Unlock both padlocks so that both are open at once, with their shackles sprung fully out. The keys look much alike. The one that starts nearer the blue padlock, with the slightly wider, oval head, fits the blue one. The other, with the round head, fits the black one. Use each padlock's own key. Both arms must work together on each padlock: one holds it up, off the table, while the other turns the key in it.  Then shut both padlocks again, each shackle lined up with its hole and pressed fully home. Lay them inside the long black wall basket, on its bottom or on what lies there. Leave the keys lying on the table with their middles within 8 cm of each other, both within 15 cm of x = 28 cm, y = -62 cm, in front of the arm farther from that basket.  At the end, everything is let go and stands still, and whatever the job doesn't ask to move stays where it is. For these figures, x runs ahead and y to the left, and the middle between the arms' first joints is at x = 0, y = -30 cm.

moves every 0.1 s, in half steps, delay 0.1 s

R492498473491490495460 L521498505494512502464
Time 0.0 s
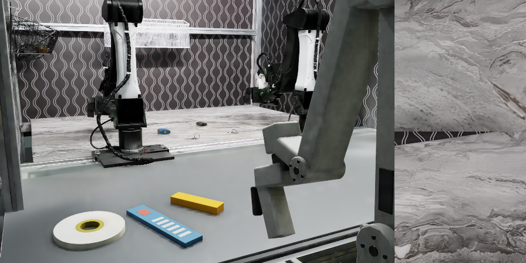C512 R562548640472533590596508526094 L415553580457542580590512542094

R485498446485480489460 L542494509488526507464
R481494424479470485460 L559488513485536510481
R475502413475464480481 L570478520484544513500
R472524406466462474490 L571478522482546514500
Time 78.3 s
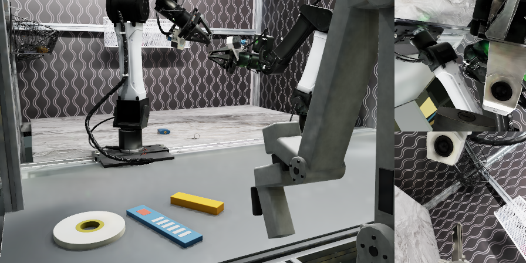C512 R511499592401486498510420559016 L511488566580557518526440576034

R526530490502498473490 L489578532493492537490
R526546496499498464490 L487586537492490540490
R525562499496498457490 L484590541493490543490
R522546500497498465490 L485574534495492536490
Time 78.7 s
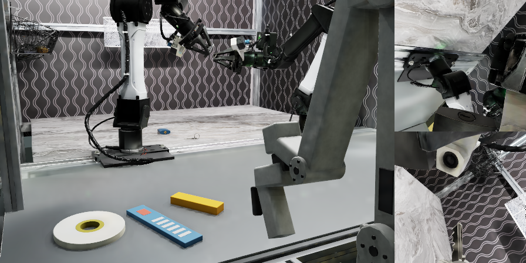C512 R516503592400498499501418558016 L510498570570569518533447578034

R526544496498498462490 L483582534493490542490
R529554493496496457490 L482588537491490544490
R526542494497498465490 L484574530493490537490
R531544490498496462490 L481584533493490542490
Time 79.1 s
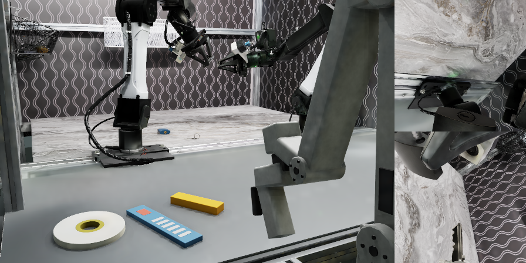C512 R520509593401516501488420559016 L510507575557580519539454580034

R535552486497496458490 L477590535492488546490
R531538490498498467490 L479576530491488538490
R533542491498498462490 L478586532491488542490
R539550489497498458490 L474588534490486545490
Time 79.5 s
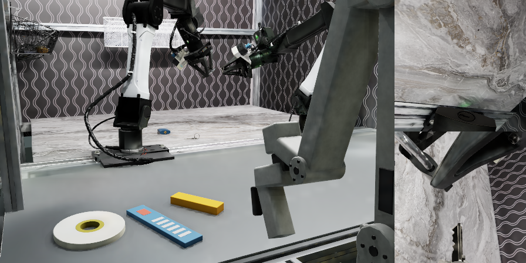C512 R524515593406533501475424560016 L510517579544588518543462582034

R531536492498498467490 L479572528492488540490
R536544492496498463490 L476584527491486542490
R539550491496498457490 L470588527490486547490
R534538493497498465490 L473572524492488540490
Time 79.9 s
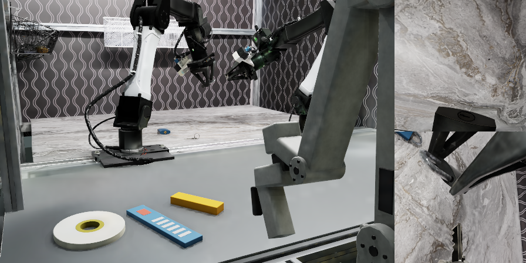C512 R528521593413549502462430561016 L510527584530594518546470584034

R538540492498498462490 L471582524490488545490
R541544490497498458490 L466588524489486549490
R533534491496498467490 L469572519491488544490
R538536492496498463490 L466584518488486547490
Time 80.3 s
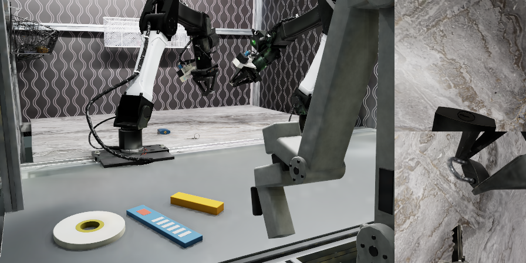C512 R533528594423564502451439562016 L511536589515597517546478586034

R543542490495498459490 L462586517488486552490
R535532491495498465490 L463570516490488545490
R539536491496498463490 L459582512489488549490
R543540490496498457490 L454586509486488553490
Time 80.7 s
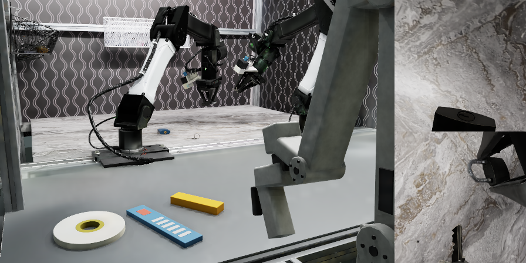C512 R538534595435576503443449564016 L511546594500599515545487588034

R532530488495496465490 L457568506490490545490
R536534488494496464490 L457572495489492539490
R542538488495496459490 L455570483490494534490
R549544489494498451490 L458566486492494529490
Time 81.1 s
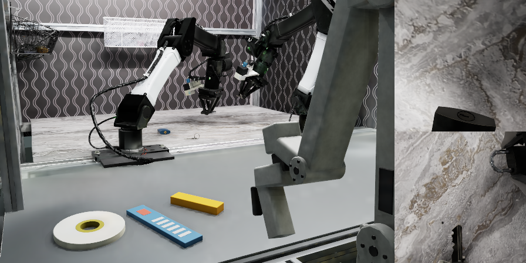C512 R543539595449586503436460565016 L510554597488598514544493590034

R553548488494498446490 L461572483491496525490
R556548489493498445490 L463570482490496523490
R558548490493500445490 L466562483492498523490
R559548492493502445490 L466550485492498523490
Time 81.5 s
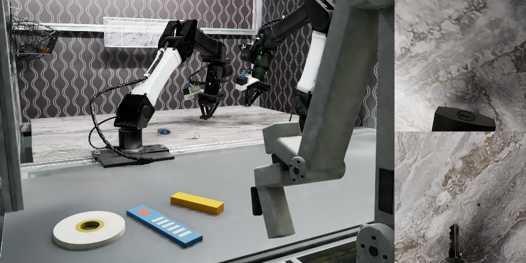C512 R549548595471596501428478565006 L510560597486598513543494590034

R561546491493502445500 L466544483492498523490
R548528490495502459500 L465540482490498523490
R500500500500500500500 L500500500500500500490
R500500500500500500500
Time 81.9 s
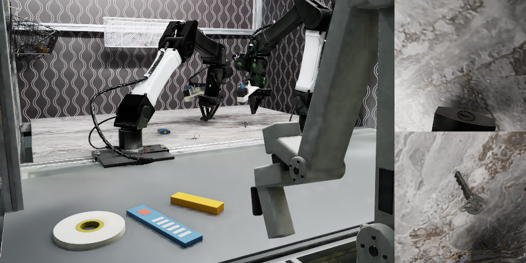C512 R554555596492600501425493566000 L510561598486598514543493590034

R500500496
R506504487494498496500 L489500494498500505490
R511504483491498495500 L484500493497500510490
R512504480491498493500 L484500491497498510490
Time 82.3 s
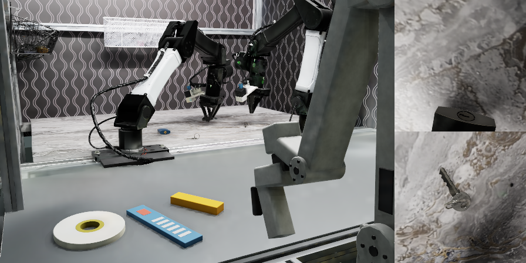C512 R553554598489599505426489566000 L512561599490598515543491590034

R514504480491498493500 L484500491497498510490
R514504480491498493500 L484500491497500510490
R514504480491498493500 L475502486495498515490
R514504480491498493500 L459504477489498526490
R514504480491498493500 L450504472486498531490
R512504482491498495500 L452506476488498530490
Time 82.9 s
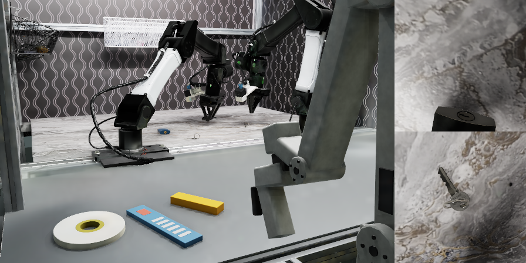C512 R553554598489599505426489566000 L511560598488598515543492590034

R511504485491500495500 L456520476489498526490
R508502488494500496500 L463526476488498524490
R505502491 L467526481489498521490
R503502492 L469526480491498521490
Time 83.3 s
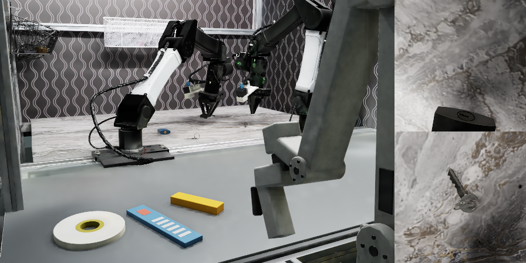C512 R554555597491600503426491566000 L510558598485598514543494590034

R504500494 L470526484490498519490
R504500494 L470526484490498519490
R504500494 L470526484490498519490
R502500495 L470526484490498519490
R502500495 L471526486492498518490
R502500495 L471526486492498518490
R502500495 L471526486490498519490
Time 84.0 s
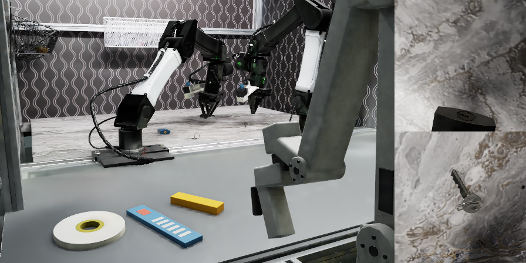C512 R554555597491600502426492566000 L510558597485598514543494590034

R501500497 L470526484490498519490
L470526484490498519490
L470526484490498519490
L470526484490498519490
L471526486492498518490
L471526486492498518490
L471526486492498518490
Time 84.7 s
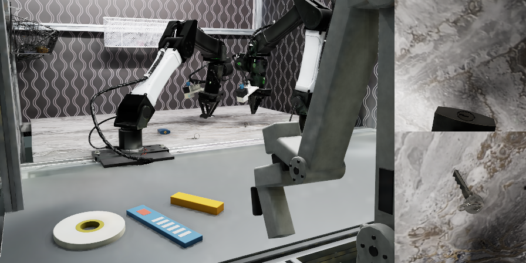C512 R554555596492600502426493566000 L510558597485598514543494590034

L470526484490498519490
L469526482490498519490
L473524485491498516490
L477520485493500516490
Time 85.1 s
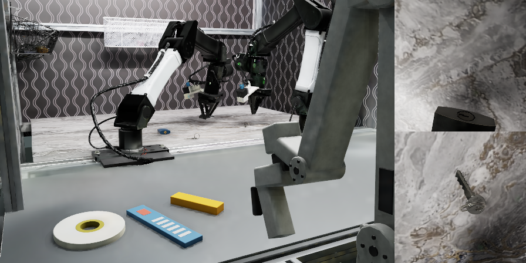C512 R554555596492600501426493567000 L509559597483598513543495590034

L478520487492500514490
L478520487492500514490
L480520486492500514490
R498498501501498502536 L480526486492500514490
R498498501501498502536 L480532486492500514490
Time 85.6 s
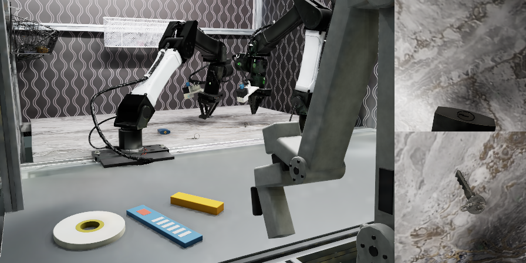C512 R554555596492600501426493567006 L509559597482598513543495590034

R498500501501498502524 L480538486492500514490
L479544485492500514490
L479546485492500514490
L480544488492500512490
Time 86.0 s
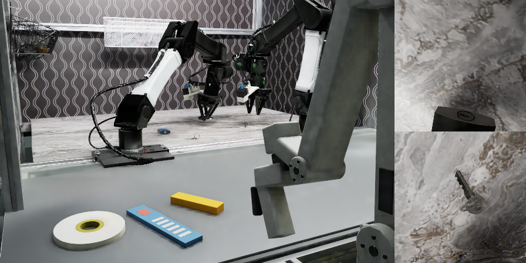C512 R554555596492600501426493567035 L508560597482598512543497590034

L482536492494500511490
L482532492494500511490
L481528490494500511490
L480526488494500511490
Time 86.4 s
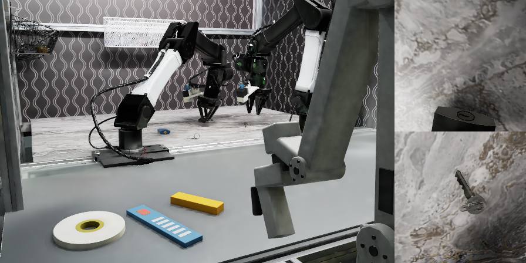C512 R554555596492600501426493566035 L508562597482598512543497590034

L480528488494500511490
L480526486494500511490
L480526486494500513490
L480522488494500511490
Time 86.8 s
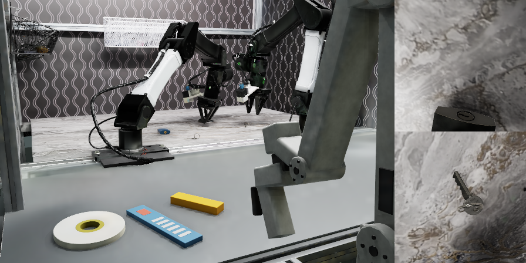C512 R554555596491600501425492566035 L508563597482598512543497590034

L481520490494500511490
L481520490494500511490
L481520490494500511490
L481520490494500511490
L481520490494500511490
L483518489495500510490
L486512492497498508490
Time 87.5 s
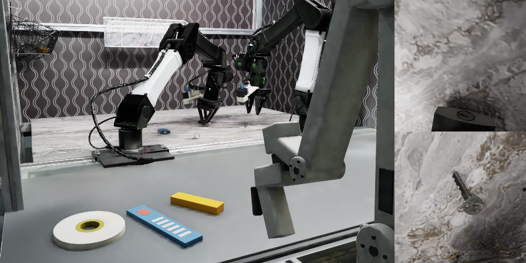C512 R554555596491600501425492566035 L507564596480597511543498590034

L489506494498498505490
L493504494
L493504494
L493504494
L493504494
L493504494
L493504494
L493504494
L493504494
L493504494
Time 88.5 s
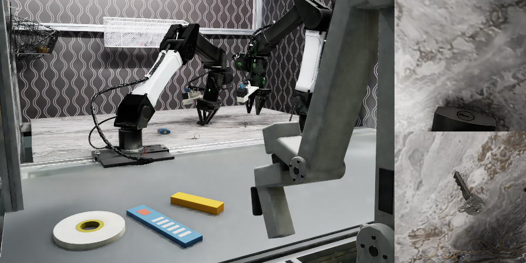C512 R554555596491600501425492566035 L507565596478597511542499591034

L496504495
L497502497
L497502497
L497504497
L497508497
L499508496
L499508496
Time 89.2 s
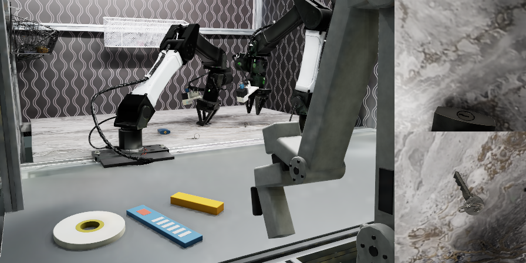C512 R554555596491600501425492566035 L506565596477597510542500591034

L499506498498500501525
L500504500500500500525
L500504500500500500522
hold
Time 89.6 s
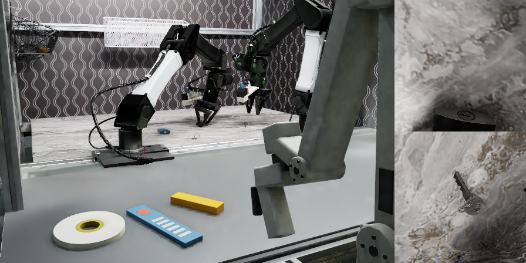C512 R554555596491600501425492566035 L506566596477597510542501591056

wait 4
R506472487496492495500
R511446474493482492500
R512432471493478492500
R508446477496482495500 L502482499
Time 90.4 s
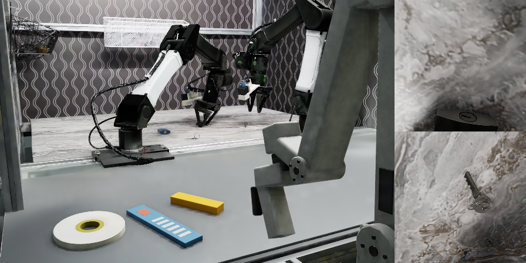C512 R555551595492600499423495564035 L506566595477597510542501591057

R510472481495488493500 L500464500
R508490486495492493500 L501440497500504500500
R502494495497494497500 L500418496502506499500
R498494501 L491416476502516499479
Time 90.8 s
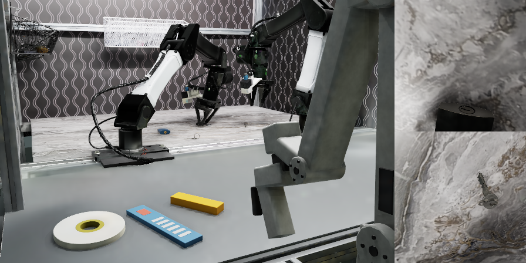C512 R556547592494600497420497560035 L506563595476597510542501591057

R497492503 L484416459503526497479
R496480495498486494500 L477416442505540496488
R494466490496474491500 L483418445512548491500
R478488500497464486500 L489428449515554488500
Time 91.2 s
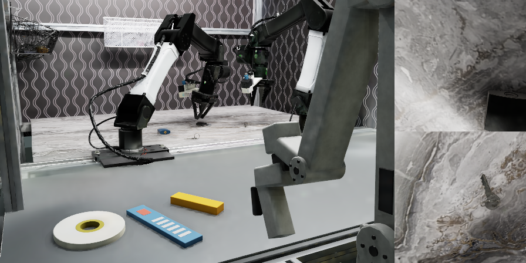C512 R556546591495600497418498557035 L501556587476597508551506586037

R468520511499458481500 L493436454515556488500
R463554521501460480500 L495442459515554488500
R456564535506460483500 L499446464514554486500
R460548539509470490500 L504454473512544487500
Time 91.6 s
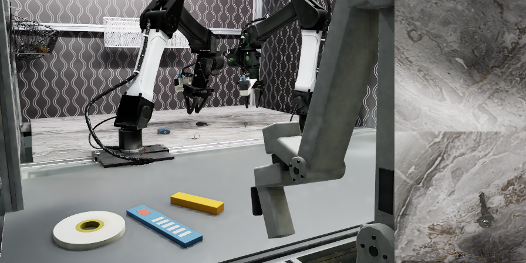C512 R551550591504600493409506540035 L496550575480597515570504571037

R470526533509480496500 L503454469510546487500
R480506527509488501500 L499454460510548487500
R486496520509492501500 L493450445510554487500
R491496514506494500500 L494446442511556485500
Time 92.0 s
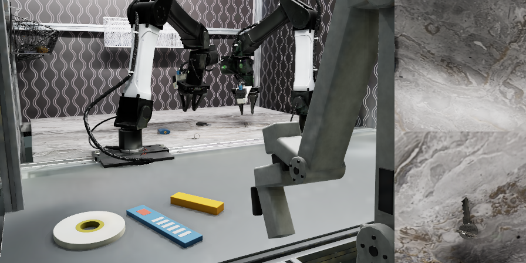C512 R548555594506600495406508532035 L492547567486597519583501556037

R492496512506496498500 L496446446511558485500
R494496511504496499500 L496450446510560487500
R493496509 L494454442508560488500
R494496511 L492454441508560488500
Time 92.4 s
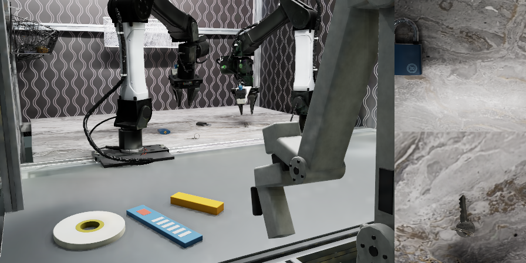C512 R547555594506600496405507531035 L488541556495597524594497534037

R495496510 L490456437508560488500
R494496511 L486458432506560489500
R493496509 L484460431505558491500
R494496511 L483460429505558491500
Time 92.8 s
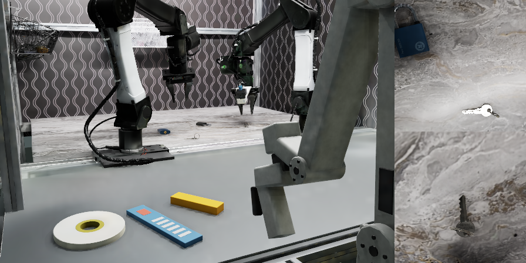C512 R547555594506600496405507531035 L485536546505596527599492508037

R494496511 L485464433503556492500
R494496511 L487470439503550492500
R495496509 L490474448502544495500
R495496509 L499482464502534495500
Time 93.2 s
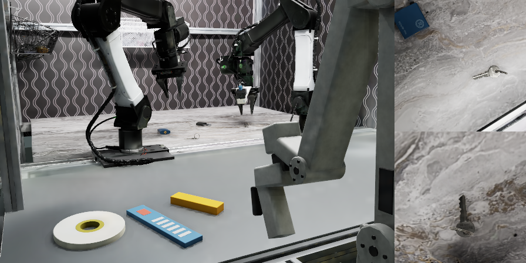C512 R547555594506600496405507531035 L481531536513596526598490485037

R497498508 L502484471502528495500
R496498506 L501484476503524492500
R496498506 L499482477505522491500
R496498506 L500480478505522491500
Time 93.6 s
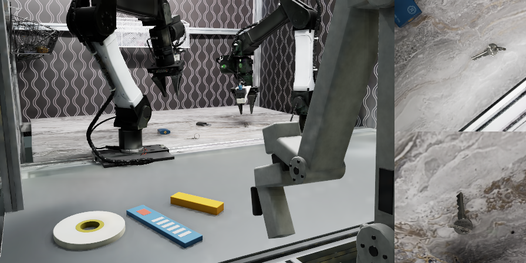C512 R547554595506600497405506531035 L480530531516596523596490474037

R498500505 L503482481505520491500
R498500505 L504484483503520492500
R498500505 L504482483505518491500
R498500505 L503482486505516491500
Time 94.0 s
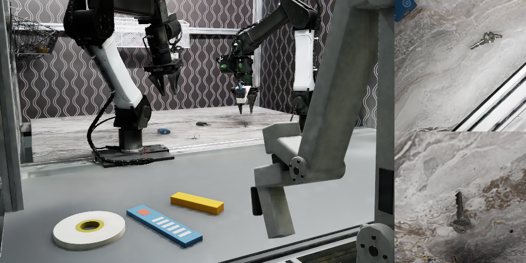C512 R547554595506600497405506531035 L478529528518596522594490467037

R498500505 L507484491505514491500
R498500505 L509486496505510491500
L511486502505508491500
L510486503507506491500
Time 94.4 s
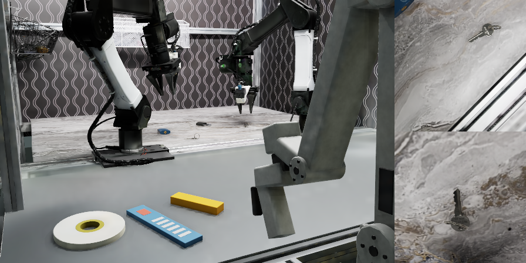C512 R547554596506600497405506531035 L478529527519596521593490464037

L510486505507506491500
L510486505508506493500
L512486504508506493500
L510486505508504493500
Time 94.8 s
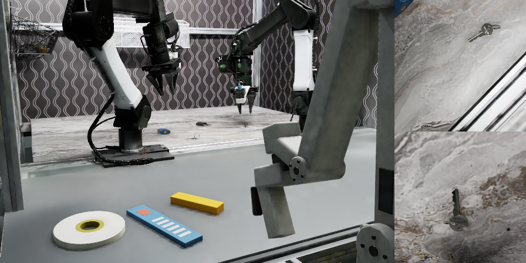C512 R546554596506600497405507530035 L478528527519596521592490463037

L510486505507504491500
L512486504507504491500
L512486504507504491500
L512486504507504491500
L510486505507504491500
L510486505507504491500
L512486504507504491500
L512486504508506493500
L510486505508504493500
L510486505507504491500
L510486505507504491500
L512486504507504491500
L512486504508506493500
L512486504507506491500
L510486505507504491500
L510486505507504491500
L510486505508504493500
R499516498 L510486505508504493500
R500530496500498500500 L512486504507504491500
R500540496 L510486505507504491500
R502540495 L512486504507504491500
R501534497 L512486504507504491500
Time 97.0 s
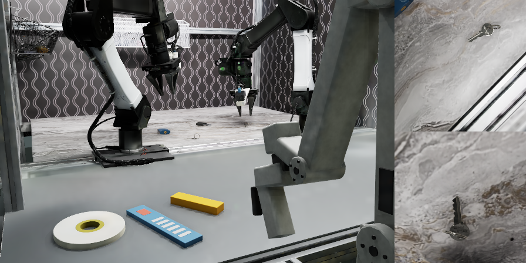C512 R547557595507600497405508529035 L478528527519596521592490463037

R499530498 L512486504507504491500
R501530497 L510486505507504491500
R501526497 L510486505507504491500
R501526497 L512486504508504493500
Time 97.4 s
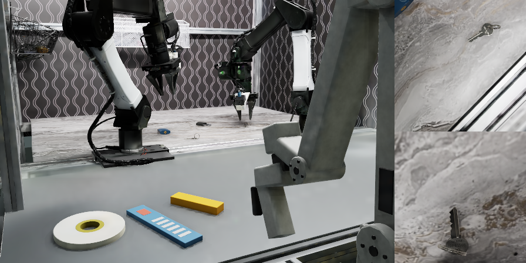C512 R546561595507600497405507529035 L478528527519596521592490463037

R501526497 L512486504508504493500
R503526497 L510486505507504491500
R503520497 L510486505507504491500
R504514499 L510486505507504491500
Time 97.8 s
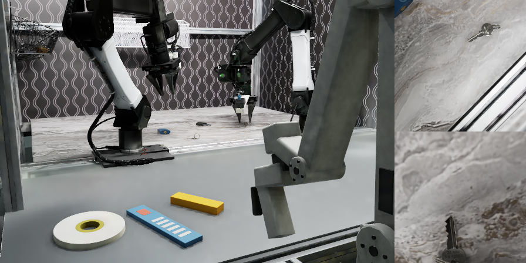C512 R546563595507600497405507529035 L478528527519596521592490463037

R505512496 L512486504507504491500
R505512496 L512486504507504491500
R507512495 L510486505508504493500
R507510495 L510486505508504493500
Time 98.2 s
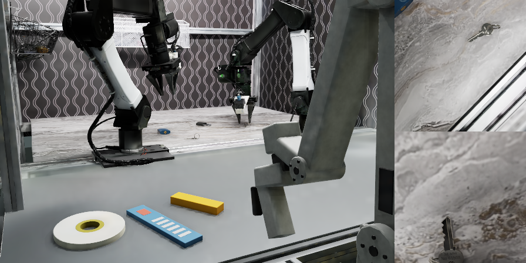C512 R546563595506600498404507529035 L478528527519596521592490463037

R507510495 L510486505507504491500
R507510495 L510486505507504491500
R507510495 L512486504507504491500
R507510495 L512486504507504491500
R507510495 L510486505507504491500
R507508495 L510486505507504491500
R504506499 L510486505508504493500
L510486505508504493500
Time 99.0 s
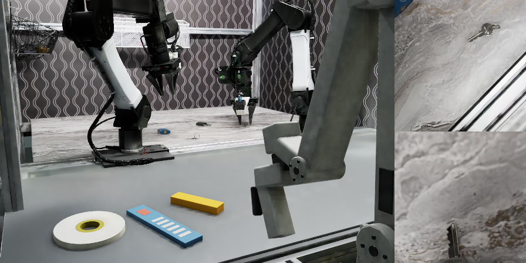C512 R547565594507600497405507529035 L478528527519596521592490463037

L510486505507504491500
L510486505507504491500
L512486504507504491500
L512486504507504491500
L510486505507504491500
L510486505507504491500
L510486505508504493500
L510486505508504493500
L510486505507504491500
L510486505507504491500
L512486504507504491500
R500504500 L512486504507504491500
R500508500 L512486504507504491500
R500512500 L510486505508504493500
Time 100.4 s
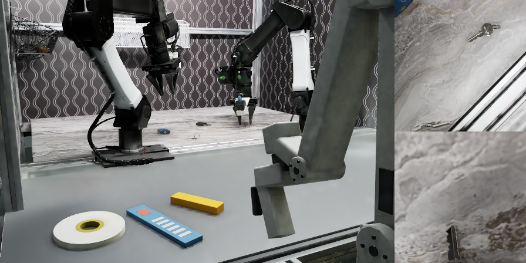C512 R547565594507600497405507529035 L478528527519596521592490463037

R500512500 L510486505508504493500
R498508501 L510486505507504491500
R498506501 L510486505507504491500
R498506501 L512486504507504491500
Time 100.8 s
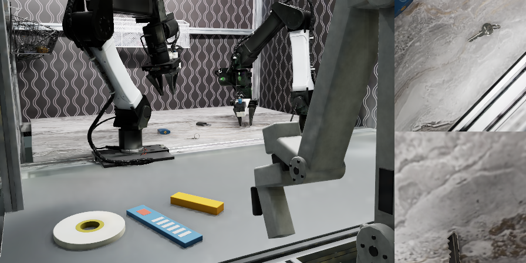C512 R547566594507600497405507529035 L478528527519596521592490463037

R498506501 L512486504507504491500
R499506503 L512486504507504491500
R499506503 L510486505507504491500
R498506501 L510486505508504493500
R498506501 L510486505508504493500
R498506501 L510486505507504491500
R499506503 L510486505507504491500
R498506501 L512486504507504491500
R498506501 L512486504507504491500
R498506501 L512486504507504491500
R499506503 L510486505507504491500
R499506503 L510486505508504493500
R498506501 L510486505508504493500
R498506501 L510486505507504491500
R498506501 L510486505507504491500
R499506503 L512486504507504491500
R498506501 L512486504507504491500
R498506501 L512486504507504491500
R496506501 L510486505508504493500
R499506503 L510486505508504493500
R499506503 L510486505507504491500
R499506503 L510486505507504491500
R498506501500498500464 L512486504507504491500
R498506501500498500464 L512486504507504491500
R500504500499498498480 L512486504507504491500
R500504500499498498480 L510486505507504491500
